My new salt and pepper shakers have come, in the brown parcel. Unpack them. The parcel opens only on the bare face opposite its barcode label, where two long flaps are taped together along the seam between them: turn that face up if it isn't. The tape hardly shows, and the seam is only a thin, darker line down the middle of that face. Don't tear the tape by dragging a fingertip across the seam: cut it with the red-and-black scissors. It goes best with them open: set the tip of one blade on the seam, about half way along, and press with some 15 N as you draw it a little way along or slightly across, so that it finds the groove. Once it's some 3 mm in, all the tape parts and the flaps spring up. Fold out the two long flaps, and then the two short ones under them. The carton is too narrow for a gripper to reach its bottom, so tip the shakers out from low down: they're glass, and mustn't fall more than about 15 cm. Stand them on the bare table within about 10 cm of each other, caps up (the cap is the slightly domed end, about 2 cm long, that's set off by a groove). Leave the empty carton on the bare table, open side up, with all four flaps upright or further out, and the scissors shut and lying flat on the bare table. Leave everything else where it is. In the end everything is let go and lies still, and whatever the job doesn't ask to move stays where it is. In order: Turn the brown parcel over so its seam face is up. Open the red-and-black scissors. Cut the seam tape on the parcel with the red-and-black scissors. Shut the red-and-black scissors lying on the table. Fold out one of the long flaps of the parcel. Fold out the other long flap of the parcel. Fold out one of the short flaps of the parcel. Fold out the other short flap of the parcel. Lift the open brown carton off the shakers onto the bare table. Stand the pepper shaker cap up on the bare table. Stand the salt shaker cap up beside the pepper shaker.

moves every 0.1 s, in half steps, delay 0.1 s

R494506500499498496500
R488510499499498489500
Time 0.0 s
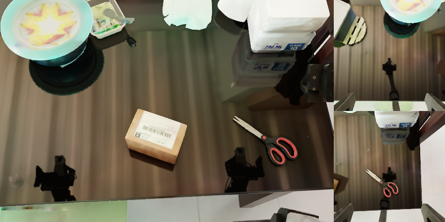C568 R583641324499589545600500503092 L405641313497589546600500507092

R459522497496490484500
R443526494496484478500
R452516493499488481500
R457512492501488482500
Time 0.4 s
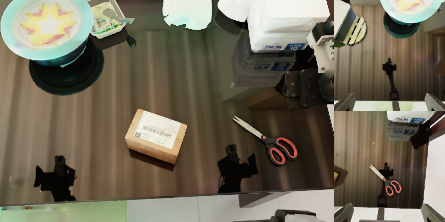C568 R573647323499592539598494517092 L405641313497589546600500507092

R452512493502488484500
R443516490500482484500
R436520490500480485500
R438522493498480485500
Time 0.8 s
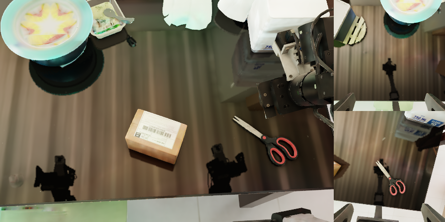C568 R562651321500593536594488531092 L405641313497589546600500507092

R441524496498482485500
R438530497496480484500
R436536499493478481500
R440534498492480483500
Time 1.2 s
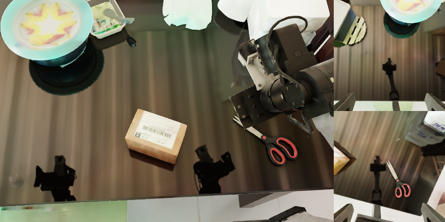C568 R549655319500594533587484546092 L405641313497589546600500507092

R438534497495480482500
R438532497495478482500
R440528498496480484500
R438530499494478484500
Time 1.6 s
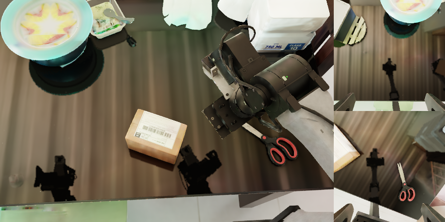C568 R537661317502596527577481561092 L405641313497589546600500507092

R434526500496476484500
R434520500498476485500
R432518499498474485500
R431520501499474483500
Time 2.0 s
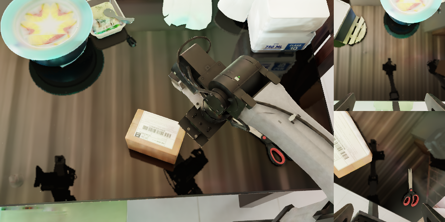C568 R526667315505597522566480572092 L405641313497589546600500507092

R435520501497474482500
R434524498495472480500
R435524496495470480500
R439524495495472480500
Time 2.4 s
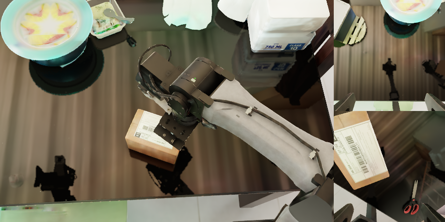C568 R512672315506598521554479581092 L405641313497589546600500507092

R450522492496472478500
R463520492494476477500
R476514489494480477500
R486512490494482477500
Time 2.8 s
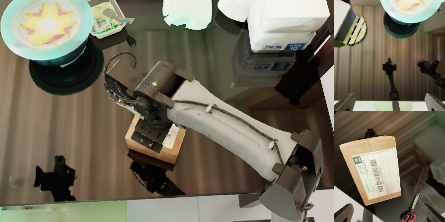C568 R500676315508598520543479588092 L405641313497589546600500507092

R495510488495484480500
R505506491495488480500
R507506491497490481500
R506504493497492482500
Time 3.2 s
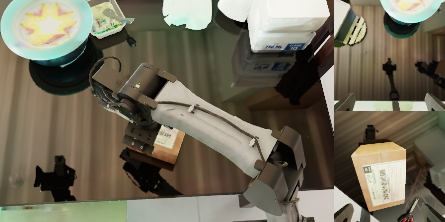C568 R496678314509598519537479590092 L405641313497589546600500507092

R507506491497492482500
R507508491497492482500
R505508491497490482500
R508506492497492482500
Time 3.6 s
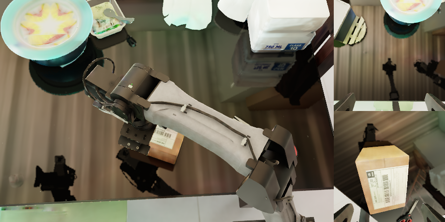C568 R494679314510598519535479591092 L405641313497589546600500507092

R513504491499494483500
R519502493498496485500
R521500493498496485500
R523500494498496485500
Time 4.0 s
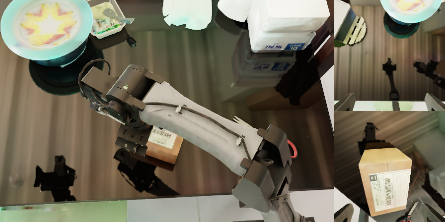C568 R493679314510598519533479592092 L405641313497589546600500507092

R523500494498496485500
R519502493497498487500
R514502496499498489500
R509502496500498494500
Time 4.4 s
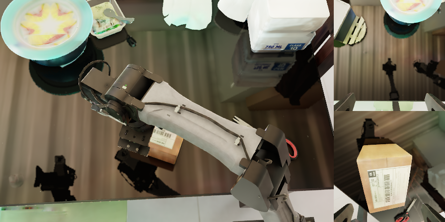C568 R495679313514597518531478592092 L405641313497589546600500507092

R505500497
hold
hold
hold
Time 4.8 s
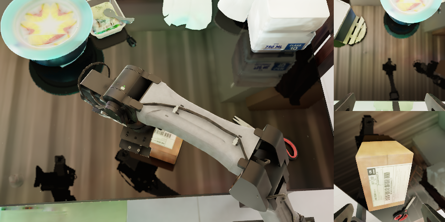C568 R495679313516597518530477593092 L405641313497589546600500507092

R500508500
R499518502501500502500
R504532499
R504538499
R499528504506498510500
R492510512508498515500
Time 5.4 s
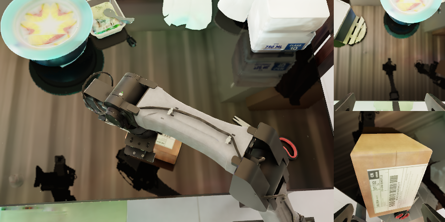C568 R499688311523596514528479594092 L405641313497589546600500507092

R489496518510500517500
R488488520510500517500
R493488519508500517500
R495488517508500515500
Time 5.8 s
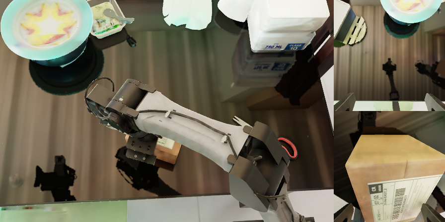C568 R499692311522596515527479594092 L405641313497589546600500507092

R498484522508502515500
R499482527508504515500
R499482527508504515500
R498482522507504512500
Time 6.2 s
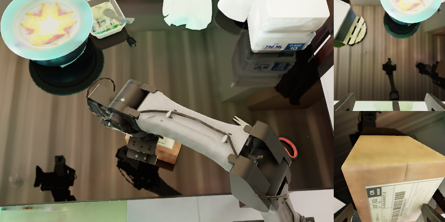C568 R499692312521597515526479594092 L405641313497589546600500507092

R498482520507504512500
R497482518507504512500
R496482515507504512500
R496482515507504512500
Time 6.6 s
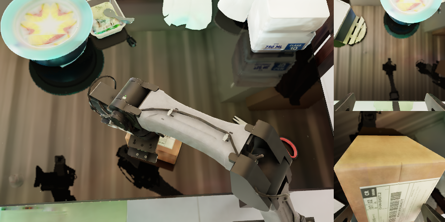C568 R499692313521597516527479594092 L405641313497589546600500507092

R496482513506504510500
R496484507504502507500
R495492503503500505500
R496496501
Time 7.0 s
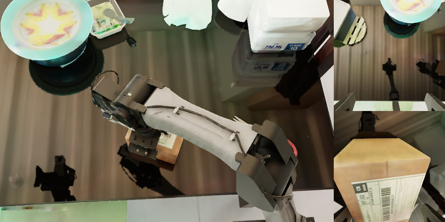C568 R499690315517597518529478593092 L405641313497589546600500507092

R498500499
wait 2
R499504496493500502500
R500506494489500503500
R500510494479500507500
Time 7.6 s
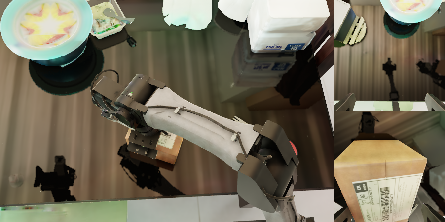C568 R499690315516597518529478593092 L405641313497589546600500507092

R501514496473502509500
R501518498468502510500
R498520499468502510500
R496526499473500507500
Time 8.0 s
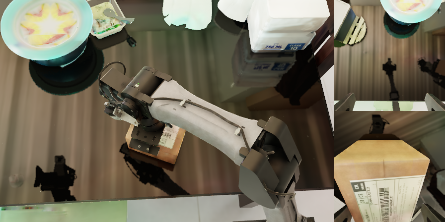C568 R499690315510599508531490594092 L405641313497589546600500507092

R495532495479500502500
R494540492482500499500
R495540495484500498500
R498544493487502496500
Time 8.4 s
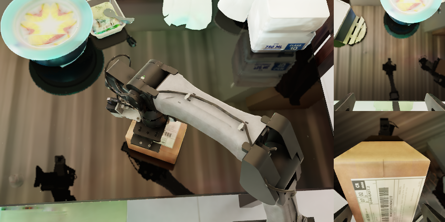C568 R499691315507600502531496595092 L405641313497589546600500507092

R502548494487502494500
R502550492487502494500
R502546494489502495500
R500540494489502495500
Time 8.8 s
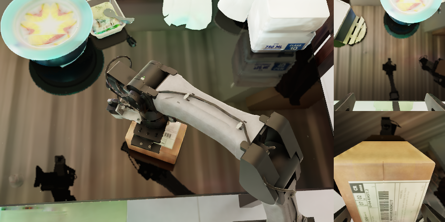C568 R499692315507600501532496595092 L405641313497589546600500507092

R499536496489500495500
R499534496489500495500
R499534496489502495478
R500534494489502495478
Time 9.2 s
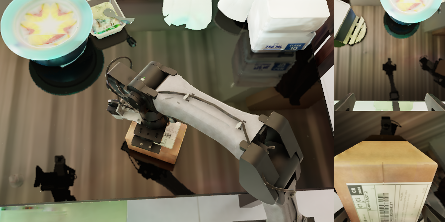C568 R499693314506600500531498595083 L405641313497589546600500507092

R501532498493502494487
R501530498493502494491
R501530498493502494491
R501530498493502494491
R501530498493502494490
R501530498493502494490
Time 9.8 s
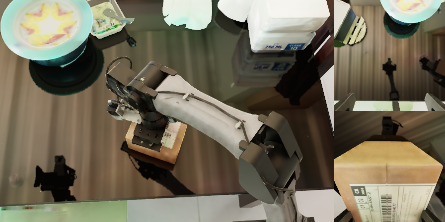C568 R499693314506600500531498595079 L405641313497589546600500507092

R501530498493502494490
R501530498493502494490
R501530498493502494490
R501530498493500494490
R501530498493502494490
R501530498493502494490
R502530499493502494514
R501530498493502494513
R501530498493502494509
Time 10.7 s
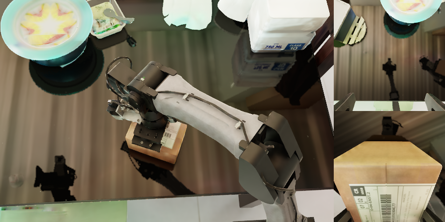C568 R499693315507600500532498595091 L405641313497589546600500507092

R499528496493500494500
R499510496
R497494497
R497492497
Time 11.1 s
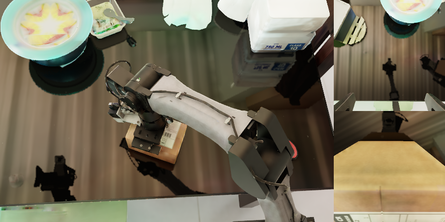C568 R500698315510599497532500595091 L405641313497589546600500507092

R499492498
R498492499
R498492499
R498492499
R500492500
R500492500
R500492500
R498492499
R500492500
R500492500
R500494500
R498494499
R498494499
R500494500
R500494500
R501496498
R501496498
R501496498
R502496499
hold
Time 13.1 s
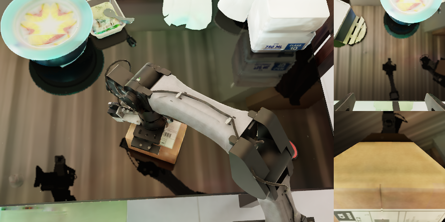C568 R499697315510600497532499595091 L405641313497589546600500507092

hold
hold
hold
hold
R502502499498500499479
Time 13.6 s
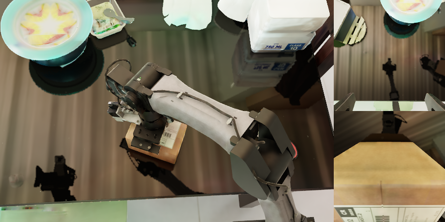C568 R499697315509600497532499595091 L405641313497589546600500507092

R501502498498500499479
R502502501500500500487
R502502501501500498490
R502502501501500498491
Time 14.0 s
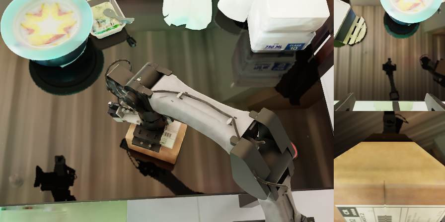C568 R499697314509600497532500595079 L405641313497589546600500507092

R502502501501500498491
R512484493497500495490
R523468486494502490490
R502442499502506499490
R479422517513512512490
R460418532526518526490
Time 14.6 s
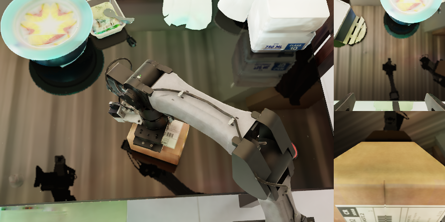C568 R499692314509599496533500594079 L405641313497589546600500507092

R454422537533522532490
R454426531538524536490
R445426534546524542490
R443436532548526545490
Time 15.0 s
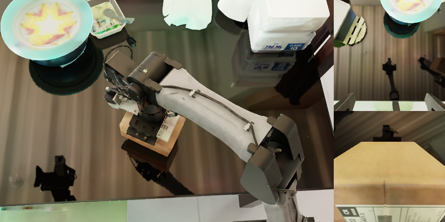C568 R495682317497600508542494590079 L405641313497589546600500507092

R443442534550528545490
R441448540549530547490
R437446547552530550490
R434442550556530553490
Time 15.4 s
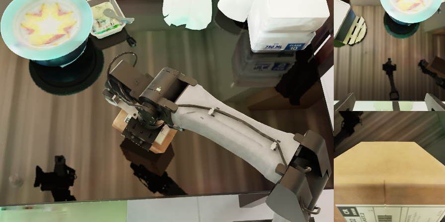C568 R493679315486596523552487584079 L405641313497589546600500507092

R432434551557532556490
R429430553558532560490
R427424554559532562490
R429422555561534565490
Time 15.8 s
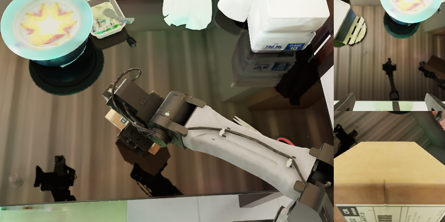C568 R489679316476588540562481576079 L405641313497589546600500507092

R428418557562534567490
R429414555562534569490
R429408553563536572490
R432402551562536576490
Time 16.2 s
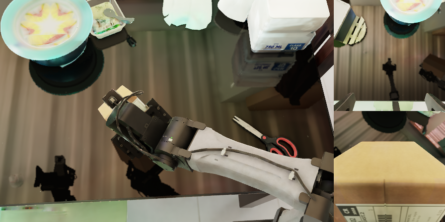C568 R485680317469576558571478567079 L405641313497589546600500507092

R435396548563538578490
R439394547562538582490
R444392544562538584490
R449398542561540586490
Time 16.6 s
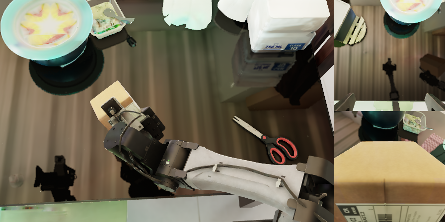C568 R479680318463557573580479556079 L405641313497589546600500507092

R454408537560540583490
R458432532554540580490
R466452526552538575490
R474474520544532564490
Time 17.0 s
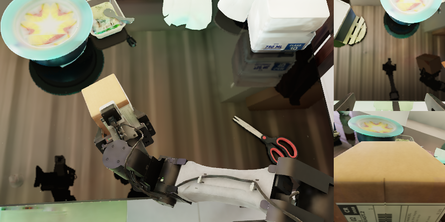C568 R473680320462533586589487544079 L405641313497589546600500507092

R479488515538528556490
R487480511532524548490
R492484508527520543490
R494484507522518539490
